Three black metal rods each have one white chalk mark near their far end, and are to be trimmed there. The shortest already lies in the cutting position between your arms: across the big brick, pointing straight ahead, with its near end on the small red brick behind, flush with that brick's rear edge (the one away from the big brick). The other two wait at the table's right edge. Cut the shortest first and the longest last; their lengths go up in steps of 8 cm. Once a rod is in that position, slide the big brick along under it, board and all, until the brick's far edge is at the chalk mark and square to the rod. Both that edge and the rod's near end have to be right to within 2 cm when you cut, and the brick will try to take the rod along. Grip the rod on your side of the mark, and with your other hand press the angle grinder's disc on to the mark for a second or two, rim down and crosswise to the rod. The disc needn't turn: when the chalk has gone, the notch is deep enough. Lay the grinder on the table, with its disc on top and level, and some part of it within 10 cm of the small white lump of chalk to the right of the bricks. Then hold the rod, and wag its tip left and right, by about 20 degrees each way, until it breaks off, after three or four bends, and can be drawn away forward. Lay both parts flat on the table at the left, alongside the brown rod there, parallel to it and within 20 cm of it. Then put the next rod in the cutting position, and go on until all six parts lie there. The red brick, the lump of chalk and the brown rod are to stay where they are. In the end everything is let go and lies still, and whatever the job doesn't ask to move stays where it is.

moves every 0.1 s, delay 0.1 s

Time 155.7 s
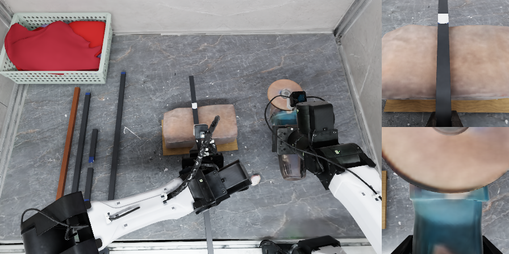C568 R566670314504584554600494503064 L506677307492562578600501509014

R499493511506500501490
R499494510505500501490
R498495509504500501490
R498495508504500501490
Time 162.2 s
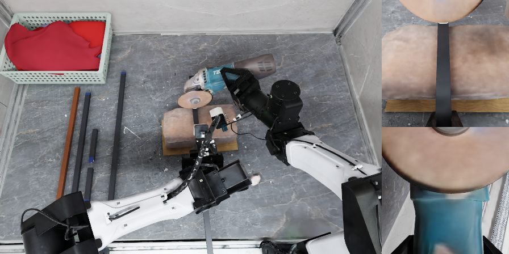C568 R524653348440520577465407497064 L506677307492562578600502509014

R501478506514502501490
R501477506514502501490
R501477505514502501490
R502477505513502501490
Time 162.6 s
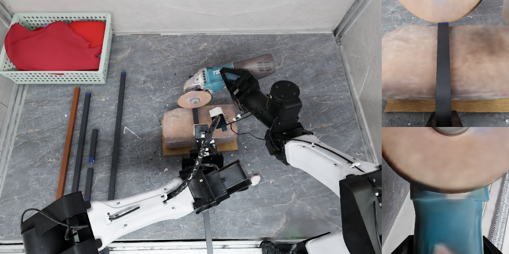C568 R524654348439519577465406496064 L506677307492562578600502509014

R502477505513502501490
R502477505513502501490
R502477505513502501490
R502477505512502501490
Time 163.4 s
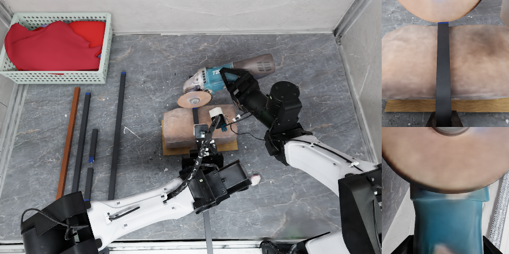C568 R524653348439518577465407494064 L506677307492562578600502509014

R507443501509505505490
R511432496506508509490
R515433492502515517490
R516435489499519526490
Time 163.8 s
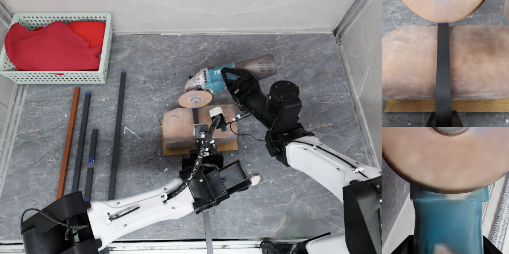C568 R527653348447525581461408503064 L506677307492562578600502509014

R515438485499523535490
R511442480499523541490
R510444478500523545490
R512444481502525547490
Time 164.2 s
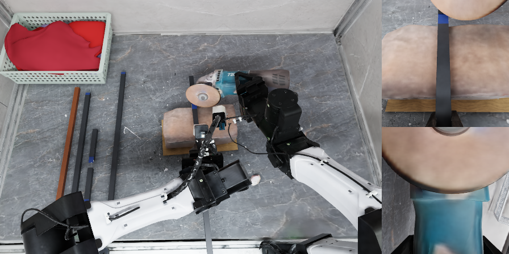C568 R534657342469535588478407529064 L506677307492562578600502509014

R515442484503527548490
R517442486504529549490
R517444487504530549490 L500500500500500499537
R517448486504531549490 L500500500500500499537
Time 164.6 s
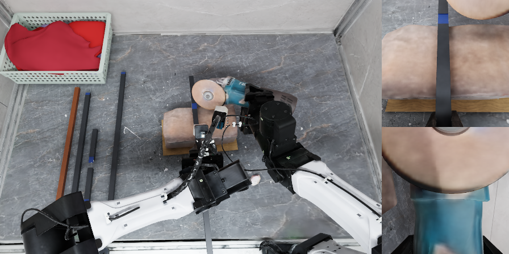C568 R541659336487542590511411544064 L506677307491562578600502509022

R517455486503532549490 L501500500501500499528
R517460486501533549490
R517463488500534548490 L501490504500500499500
R517463489500535547490 L500480508
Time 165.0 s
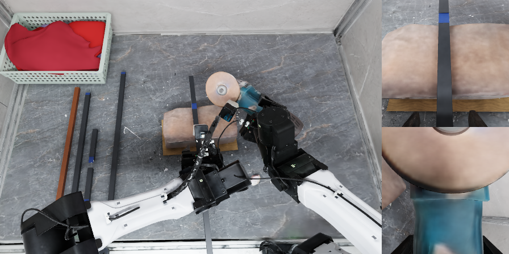C568 R547663328502554584546425547064 L506677306491562578600503509050

R516459492501536546490 L500472525498500499500
R515456493502537546490 L500466542497501497500
R516457494502538545490 L498473563496501497500
R518462493501539544490 L497486573494503499500
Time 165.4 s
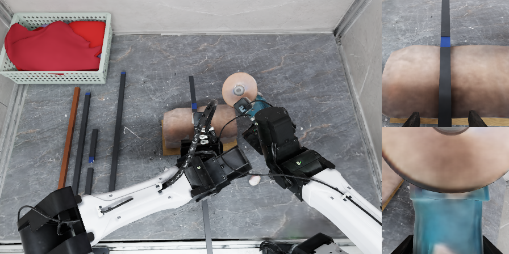C568 R553665322510568573577448537064 L504668318490563577599500513050

R517471492498538543490 L501497577493505500500
R514480490495537542490 L505509578492507502500
R513493489495531537490 L507521570491508503500
R512504490496527533490 L508525562491508502500
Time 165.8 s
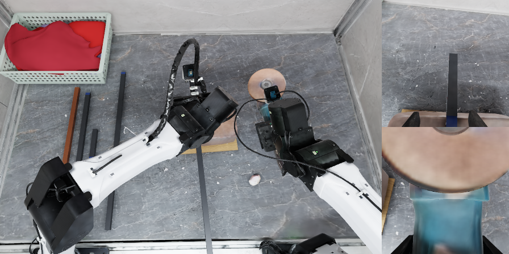C568 R560666318512578561596476512064 L500665344489565575599499515050

R510523497499517523490 L509531539493508501500
R509540502501509515490 L510537520494507501500
R505544505502504510490 L510532506496507501500
R501537509503501508490 L513524503498506499500
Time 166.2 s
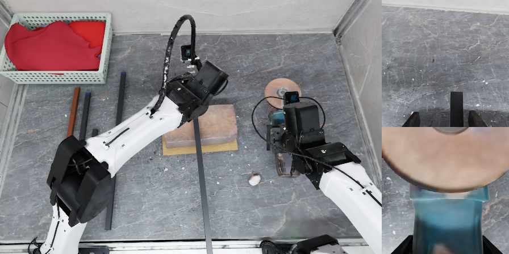C568 R567679314511584553599487500064 L498671354489569572599502513050

R495517515507501508490 L511518503499505499500
R491500521512501508490 L511514503499504498500
R490491524514502508490 L511513503499503498500
R491491521512503508490 L511513503499503498500
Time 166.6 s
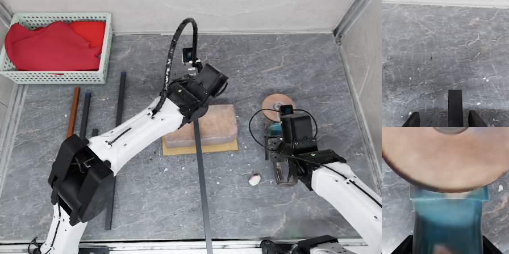C568 R567688314510585552599487502064 L499672354490569571599502511050

R493496515509503508490 L509512503499503499500
R494500509506503508490 L507508502
R494502506505503507490 L504502501
R494501506504503507490 L503497501
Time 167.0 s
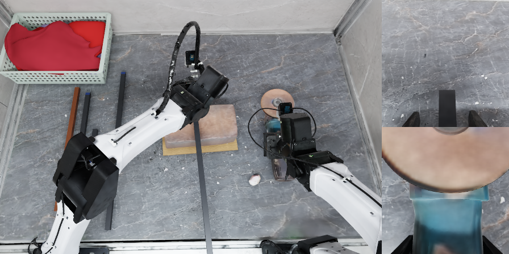C568 R567689316509583555599488503064 L501676354492571570600502509050

R494498509505504507490 L501496501
R494500508505504507490 L501497500
R494501508505504507490 L501497500
R494503507504504507490 L500497500
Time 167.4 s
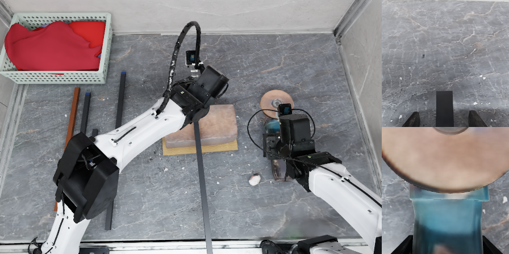C568 R567690317509582556599488503064 L501676354493570571600502509050

R495503506504504507490 L500497500
R495503506504504507490 L500497500
R495503506504504507490 L500497500
R494503506504504507490 L500497500
R494503506504504507490 L500497500
R494502506504504507490 L500497500
R495502506504504507490 L500497500
R495503506504504507490
R495503506504504507490
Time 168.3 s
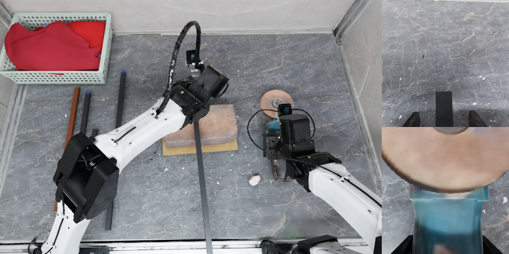C568 R567690317509582556599488503064 L501676354493570571600501508050

R495503506504504507490
R495503506504504507531
R494503506504504507531
R494503505503503507527 L499499500500499500460
R497522483490502506500 L500499500500500500460
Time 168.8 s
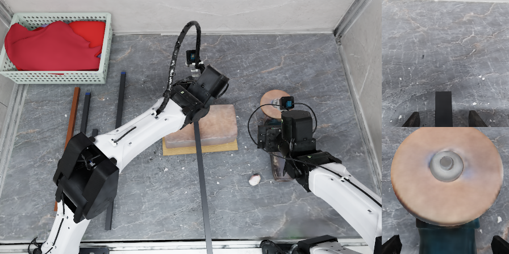C568 R566682326508571570599490499093 L501676355493570571600501508031

R499532472483502505500 L499499500500500500469
R498534470482501504500 L499500500500500500487
R500533470483501502500 L499500500500499500488
R501530471484500501500 L499500500500499500488
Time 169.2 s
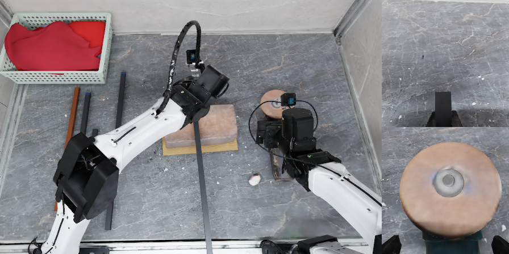C568 R565684325505572569600495498093 L501675355493570571600501508014

R502514470485500499500
R501497472488500499500
R501470470491500498500
R500446471495500499500
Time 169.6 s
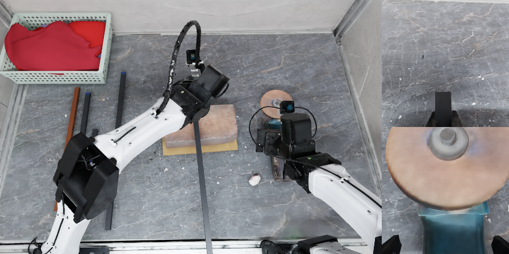C568 R565686318505579561600495498093 L501675355493570571600501509014

R488433464496499498500
R478435454494498498500
R461460442490498497466
R454482436488499496466
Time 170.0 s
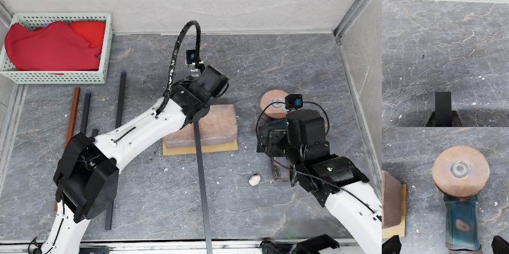C568 R555662311498576565600500503079 L501675354493570571600501509014

R449499435488501495481
R451501439491504495500
R453496447495506496500
R453493453498507496500
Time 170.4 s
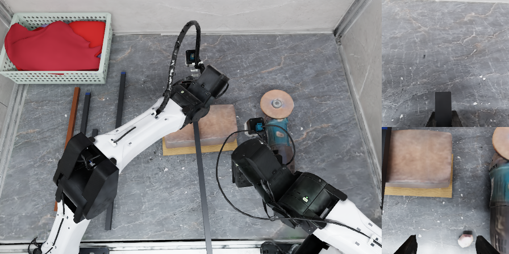C568 R530662290491582556599501515060 L501675354492570571600502509014

R454496457499508497500
R453500459501507497500
R471521471502507496500
R486538483503507496500
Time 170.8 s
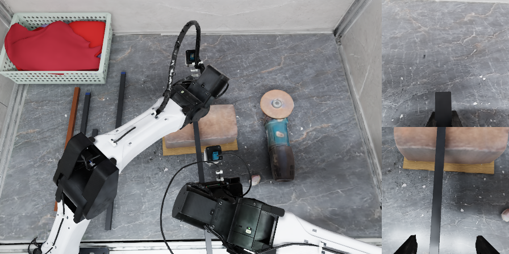C568 R509665275489584552599503516060 L501675354492570571600502509014

R503541496504507495500
R509538502505505495500
R508520504505503496500
R507506504505501497500
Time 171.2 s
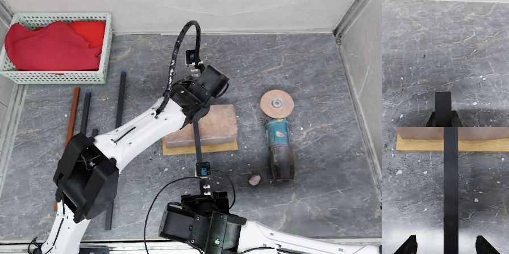C568 R508679273493585552599502510060 L501675354492570571600502509014

R507498504505501496500
R511498503505500494500
R513498503505500493500
R514499502504500492500
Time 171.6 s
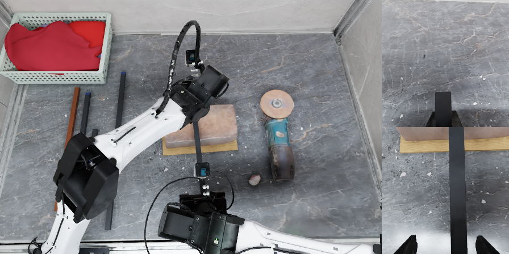C568 R506678274490584554599506509060 L501675354492570571600502509014

R514499501503500492500
R512500501502500493500
R509500500501499495500
R505500500500499497500
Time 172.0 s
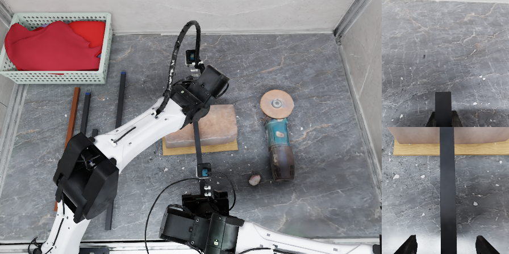C568 R509678274495583556600500508060 L501675354492570571600502509014

R502500499
hold
hold
hold
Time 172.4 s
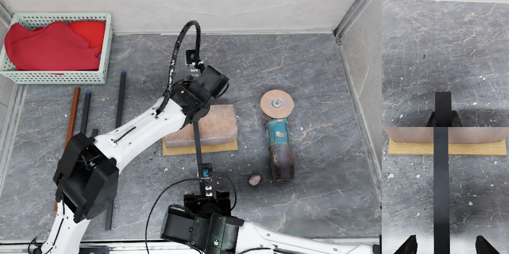C568 R510678274496583556600498509060 L501675354492570571600502509014

hold
R499499500500500501460
R499499500500500501460
R498499500500500501460
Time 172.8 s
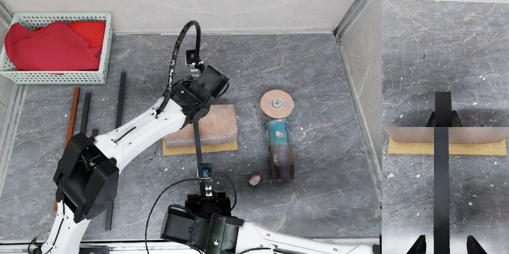C568 R510678274496583556600498509021 L501675354492570571600501509014

R499500500500500501478
R501500500500500500487
R502500500500500500487
R502500500500500500487
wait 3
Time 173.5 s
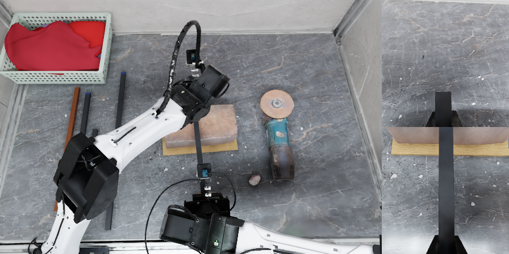C568 R509678274495582556600500509014 L502675354493570571600501509014

hold
L492501499500490500490
L486501498500480500490
R501501500 L480501496500471501490
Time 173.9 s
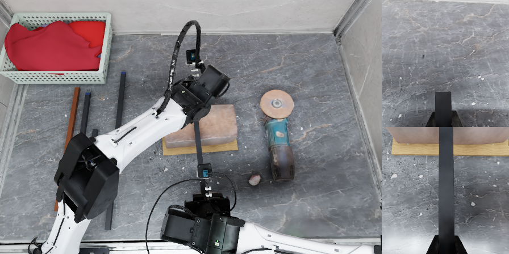C568 R510678274495582556600500509014 L502675354490571570599501513014

R500502500 L473500493500465501490
R497502499 L472499492501467501490
R496501499 L473499491502472501490
R494501498 L481499493502488501490
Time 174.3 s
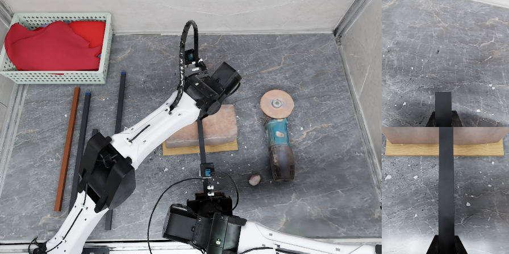C568 R511678275497583556600499508014 L499676354473571565593501537014

R495501498 L489499497502500501490
R495501498 L500499500502517502490
R495501499 L510500502500531504490
R495501499 L517500501499542505490
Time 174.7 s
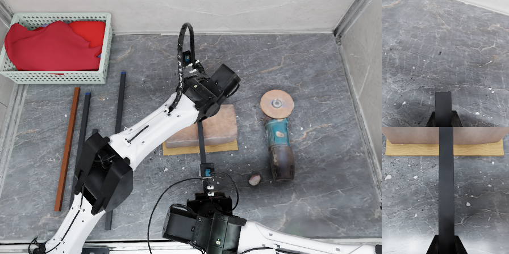C568 R511678274496582556600499508014 L500675354481569570595496531014

R496501499 L523501500498548506490
R496501499 L524501497498548507490
R497501500 L524501494499548507490
R497501500 L517501493499538507490
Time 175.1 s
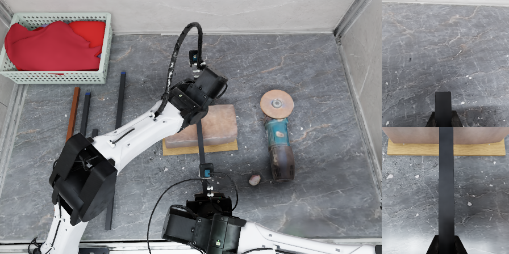C568 R511678274496582557600499508014 L507675355509569572600496491014

R497501500 L511501493499528506490
R498501500 L501501495499510504490
R498501500 L492501497499498503490
R498501500 L482501499498482502490
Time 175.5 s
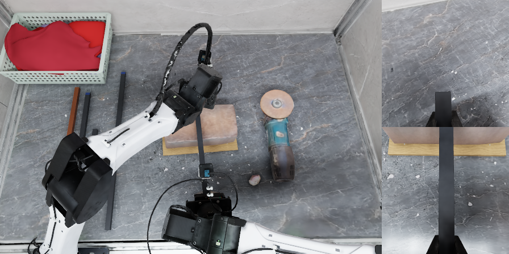C568 R510678274496582557600499509014 L510675354518569570597499476014

R498501500 L473501499498469502490
L466500499499458502490
L464500497500452500490
L464500494501451499490
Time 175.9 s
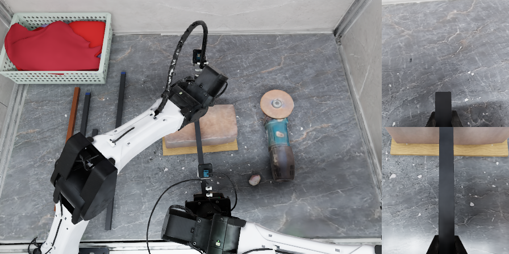C568 R510678274495582557600500510014 L503676355494571570600503505014

L465500491502453498490
L472500491503463498490
L478500492504472498490
L490500496503490498490
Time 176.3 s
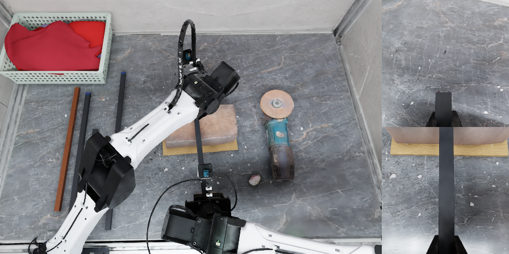C568 R510678274495582557600500510014 L496675353470571563592504540014

L498500500503503499490
L509500503502520499490
L517501505501533500490
L526501504499543501490
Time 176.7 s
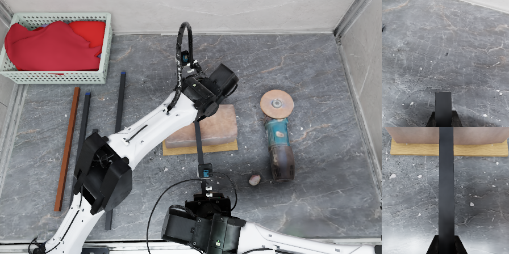C568 R510678274495582557600500510014 L498675354478569569595499532014

L531502501498549503490
L531503498498549504490
L530503495498548504490
L523503494498538503490
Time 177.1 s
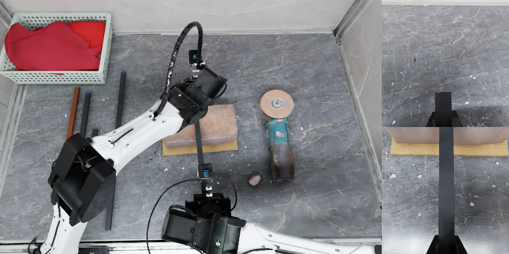C568 R510678274495582557600500510014 L506675355507569572600499491014

L516503493498528502490
L505502496499511501490
L496502498499497500490
L488502499499485500490
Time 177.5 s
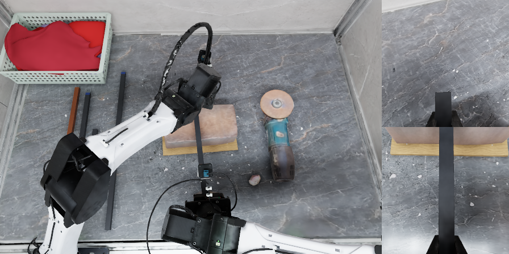C568 R510678274495582557600500510014 L509675354517570570597501475014

L481502500499475500490
L476501503499471501490
L475500504500470501490
L480498509500477500490
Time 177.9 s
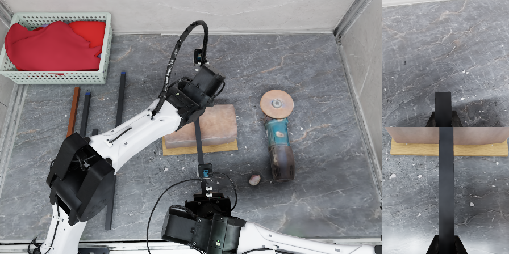C568 R510678274495582557600500510014 L505675355503571570600502494014

L484495515501484500490
L488492521502489499490
L491489526504492498490
L491486531506493496490
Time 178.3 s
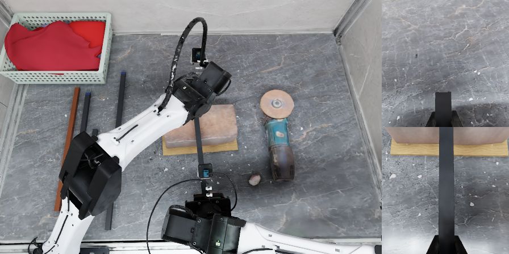C568 R510678274495582557600500510014 L504676355495575566600506501014

L491484535507493495490
L490487527506494496490
L492497512502496499490
L495506502
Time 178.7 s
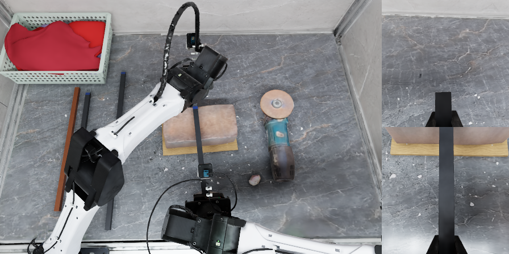C568 R510678274495582557600500510014 L501670365495570571600500507014

L497507499
L497507499
L497506499
L497505499
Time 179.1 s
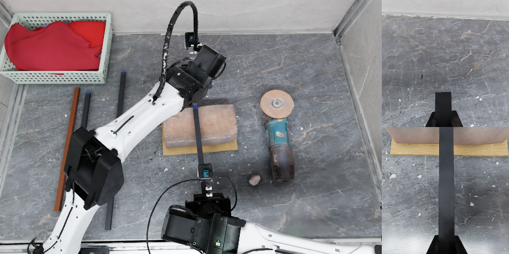C568 R510678274495582557600500510014 L501671365495570571600500508014

L497505499
L498504499
L498503499
L498502499
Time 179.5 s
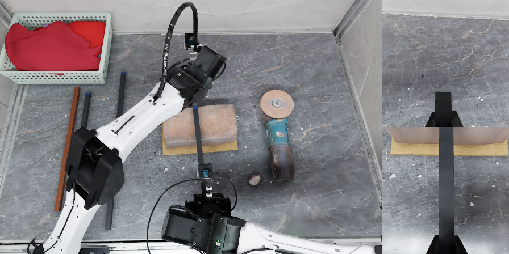C568 R510678274495582557600500510014 L501672365494570571600500509014

L499501499
hold
hold
hold
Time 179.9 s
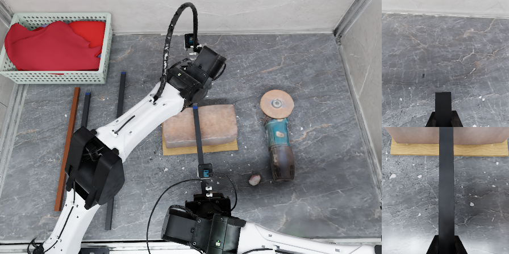C568 R510678274495582557600500510014 L500672364493570571600501509014

hold
hold
R500497500499501499531 L489499499
R500494500499501499531 L477499497
